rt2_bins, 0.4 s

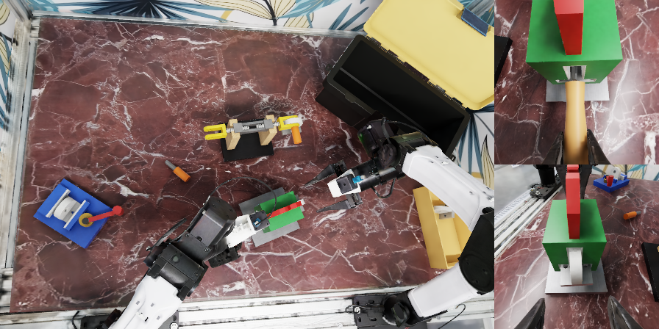R 264 -102 100, -30 83 -47, 94 34 0, 59. L 196 85 92, 23 -57 -79, -94 -34 -2, 21. Camera 153 197 857, 23 -18 -96, -4 -98 17

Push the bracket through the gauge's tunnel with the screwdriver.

0 124 139 119 128 131 128 91 112 158 126 129 131 123 255
